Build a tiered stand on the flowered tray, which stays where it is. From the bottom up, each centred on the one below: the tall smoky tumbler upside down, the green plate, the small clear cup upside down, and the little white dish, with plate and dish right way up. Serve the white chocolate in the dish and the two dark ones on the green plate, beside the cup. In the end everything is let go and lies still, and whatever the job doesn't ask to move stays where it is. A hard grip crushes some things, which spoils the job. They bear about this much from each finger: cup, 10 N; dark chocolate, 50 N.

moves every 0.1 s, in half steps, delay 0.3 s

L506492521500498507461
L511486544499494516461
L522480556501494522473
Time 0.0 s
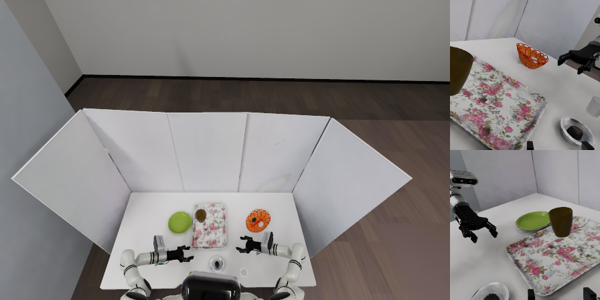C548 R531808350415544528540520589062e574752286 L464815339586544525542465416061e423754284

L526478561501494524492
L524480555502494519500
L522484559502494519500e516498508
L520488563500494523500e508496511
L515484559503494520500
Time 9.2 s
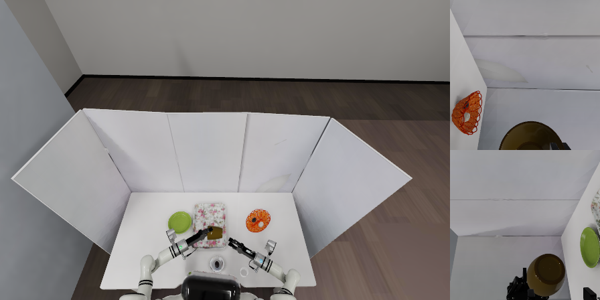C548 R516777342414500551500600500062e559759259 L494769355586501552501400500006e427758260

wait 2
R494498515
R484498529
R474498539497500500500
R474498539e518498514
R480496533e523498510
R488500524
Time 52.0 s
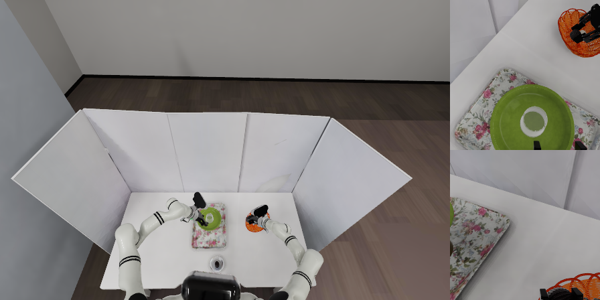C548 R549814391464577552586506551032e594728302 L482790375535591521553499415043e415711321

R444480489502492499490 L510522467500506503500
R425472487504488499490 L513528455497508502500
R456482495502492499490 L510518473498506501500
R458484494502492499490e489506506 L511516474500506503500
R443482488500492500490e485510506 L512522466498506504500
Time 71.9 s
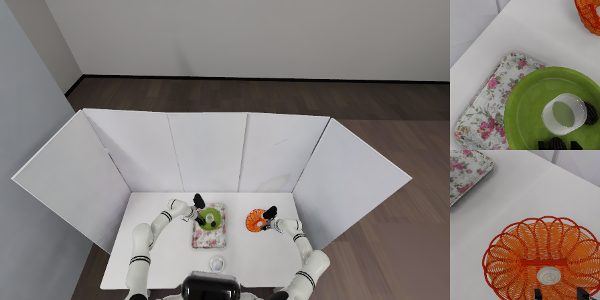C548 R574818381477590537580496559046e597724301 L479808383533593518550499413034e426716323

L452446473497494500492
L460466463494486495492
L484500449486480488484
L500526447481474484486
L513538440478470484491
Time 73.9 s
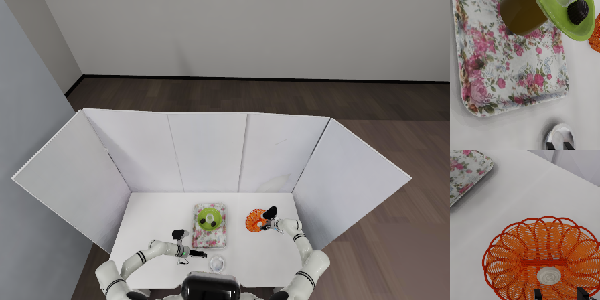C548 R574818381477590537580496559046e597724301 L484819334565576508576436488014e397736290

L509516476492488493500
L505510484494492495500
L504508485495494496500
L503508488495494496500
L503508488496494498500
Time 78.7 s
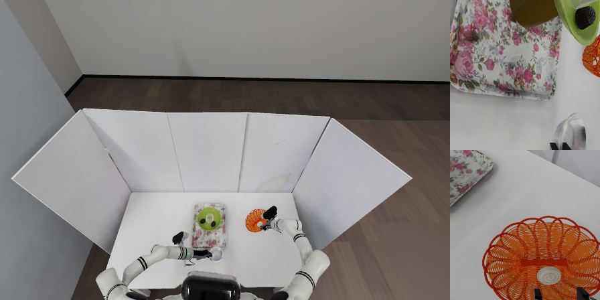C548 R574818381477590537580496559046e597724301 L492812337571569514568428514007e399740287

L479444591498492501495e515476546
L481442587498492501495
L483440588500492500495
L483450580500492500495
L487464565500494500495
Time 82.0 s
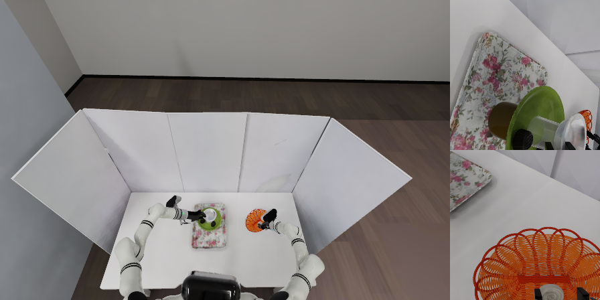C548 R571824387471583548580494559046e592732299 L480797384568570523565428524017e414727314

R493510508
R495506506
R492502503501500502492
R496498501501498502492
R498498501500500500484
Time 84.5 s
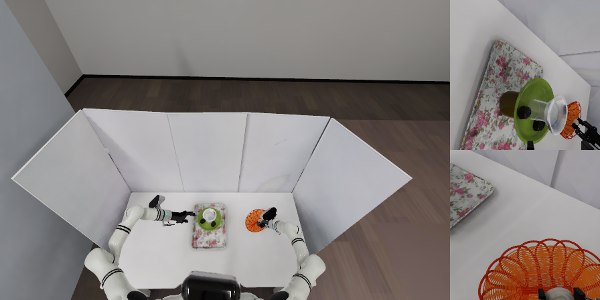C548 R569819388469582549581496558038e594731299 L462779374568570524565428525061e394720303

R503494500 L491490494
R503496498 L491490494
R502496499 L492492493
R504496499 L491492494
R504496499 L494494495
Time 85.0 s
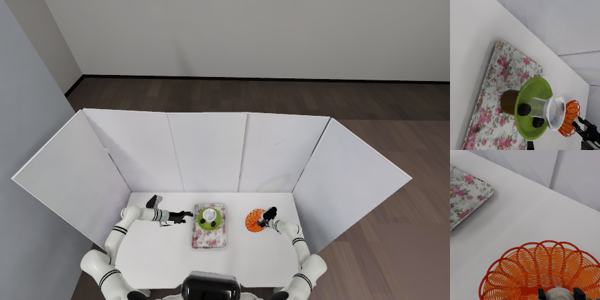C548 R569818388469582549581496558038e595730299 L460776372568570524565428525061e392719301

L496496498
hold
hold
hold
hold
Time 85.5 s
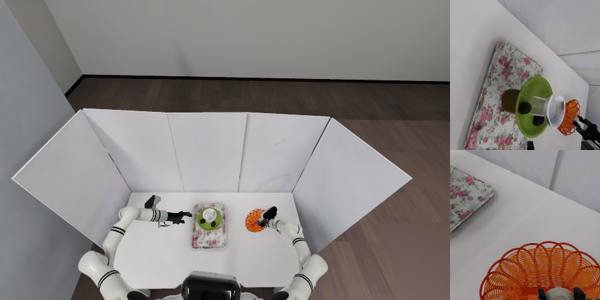C548 R569817388469582549581496558038e595729299 L458775371568570524565428525061e391718300

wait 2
R476490501499498498490
R452480499498496497490
R434468505499492496490
R435466507501494494490
R435466507501494494490
R435466507498492494490
R434466505498492494490
R431466505499492496490
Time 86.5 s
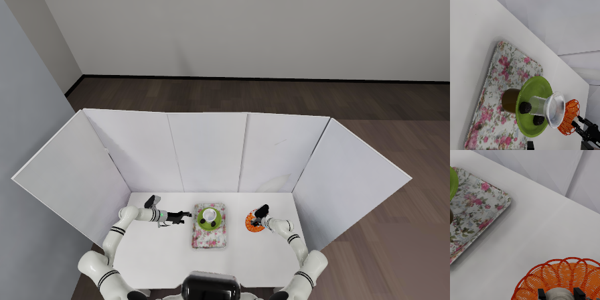C548 R556812387470584545580496560038e596726302 L458775371568570524565428525061e391718300

R431468502499492496490
R431470502498492494490e467496530
R426470501496492495490e461498532
R424470499498494497490
R422468499498492497490
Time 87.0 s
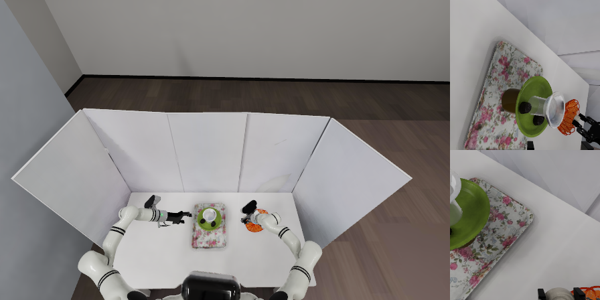C548 R540805387472586542577494564038e591721309 L458775371568570524565428525061e391718300

R424470499498492497490
R427470500498494497490
R429470499496492495490
R427470500498492497490
R424470499496494498490
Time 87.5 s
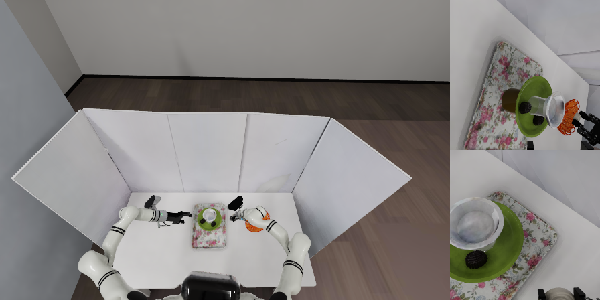C548 R523797387473589538574493567038e581718317 L458775371568570524565428525061e391718300

R425470497496494498490
R423468498498494497490
R422474496498494497490
R424476495496494498490e423488511
R432482493496494498490
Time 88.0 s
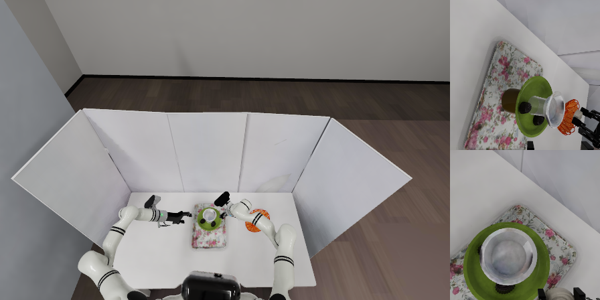C548 R507790387475591534570493571038e567713324 L458775371568570524565428525061e391718300

R448504494
R458518494
R465520496
R476512498
R483512498
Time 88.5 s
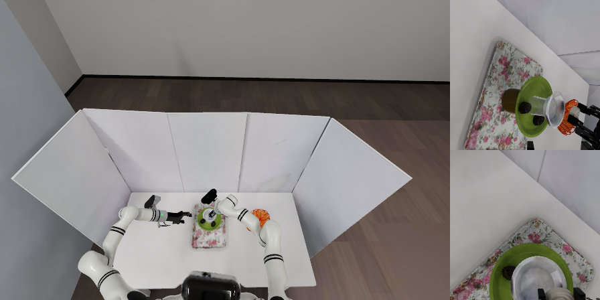C548 R492787387476592531568493573038e552710326 L458775371568570524565428525061e391718300

R489516498
R492516499
R492512499
R492510499
R492510499
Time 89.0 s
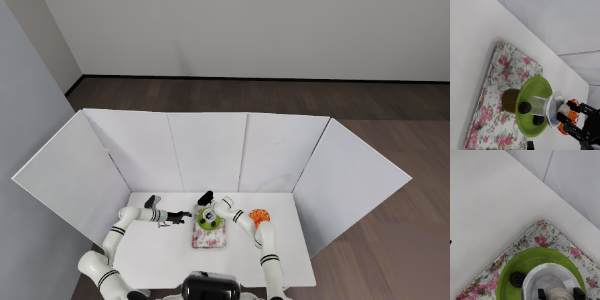C548 R488791387476592531568493573038e547712325 L458775371568570524565428525061e391718300

R494512499
R497512500
R497508500
R499504498
hold
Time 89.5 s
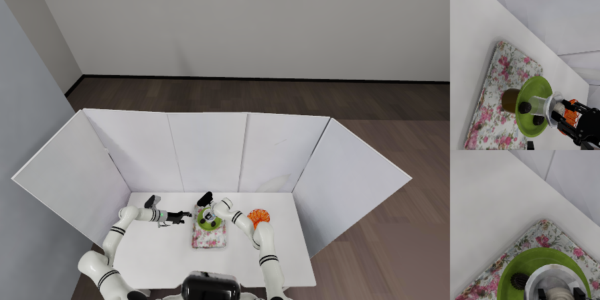C548 R487794387476592531568493573038e546713325 L458775371568570524565428525061e391718300

hold
R499502498500498500514
R496500498500498500505
R496500498
R496500498
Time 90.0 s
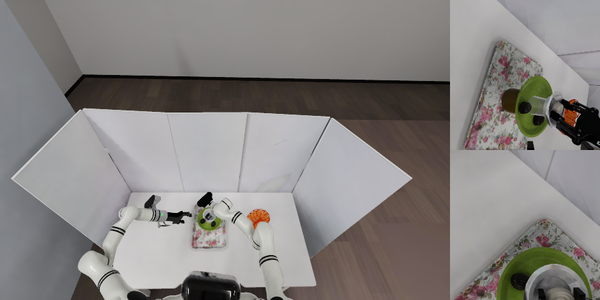C548 R487794387476592531567493573039e546713325 L458775371568570524565428525061e391718300

R498484497
R500468493
R518448484500500500519
R532438476500500500519
R558432464500502497513
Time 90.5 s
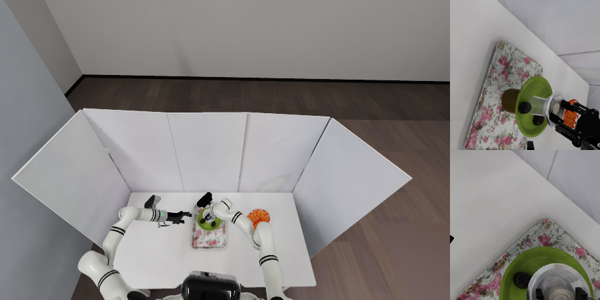C548 R487793386476592531567493574043e547713325 L458775371568570524565428525061e391718300

R571428454
R566438461
R556450471
R531474484
R513492498e512506496
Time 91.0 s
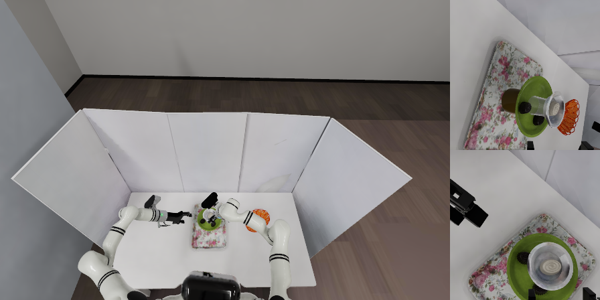C548 R496777376476592530567493574061e561707326 L458775371568570524565428525061e391718300

R506500501e503510498
hold
hold
hold
hold
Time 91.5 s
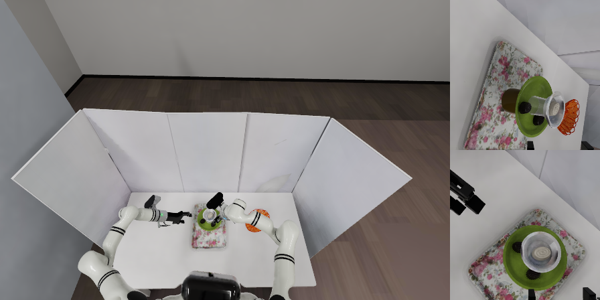C548 R502772373476592531567493573061e568706325 L458775371568570524565428525061e391718300

hold
hold
hold
hold
hold
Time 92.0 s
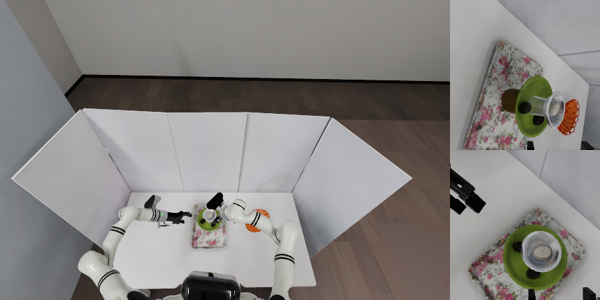C548 R502772373476592531567493574061e568706325 L458775371568570524565428525061e391718300

hold
hold
hold
hold
hold
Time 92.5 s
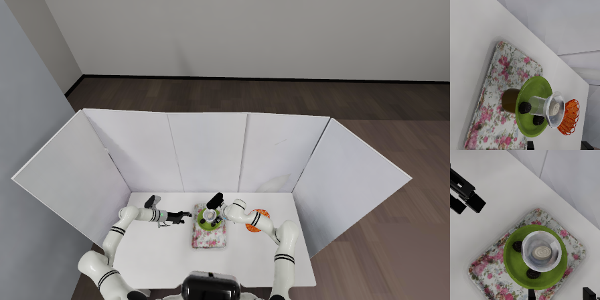C548 R502772373476592531567493574061e568706325 L458775371568570524565428525061e391718300

done
